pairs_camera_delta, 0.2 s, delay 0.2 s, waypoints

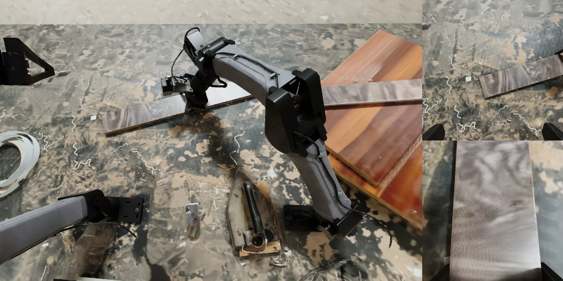R -95 -136 619, -55 39 73, -25 -92 30, 76. L -354 -132 322, 5 -21 98, 100 1 -5, 92. Camera 566, -3 -29 -96

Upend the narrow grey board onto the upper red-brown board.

R: position x=+24 y=+15 z=-5 rotation rx=+3.7 ry=+13.4 rz=-2.1 grip=-3 | L: position x=+0 y=+0 z=+0
